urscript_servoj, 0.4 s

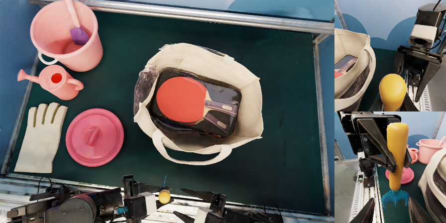R joints 72 29 31 -13 -3 0, 72 -45 263, 25 95 -21, 97 -25 0, 50. L joints -71 46 44 -10 5 1, 92 -2 309, 25 -95 -20, -97 -25 0, 21. Camera 150 7 803, 25 2 -97, 11 -99 1
servoj([1.2629, 0.4999, 0.5346, -0.2333, -0.0528, -0.0043]) # right
rq_move(124) # right
servoj([-1.2344, 0.7975, 0.7692, -0.1723, 0.0814, 0.0106]) # left
rq_move(200) # left

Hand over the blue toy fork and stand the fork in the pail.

servoj([1.2683, 0.5000, 0.5304, -0.2073, -0.0385, -0.0064]) # right
rq_move(255) # left
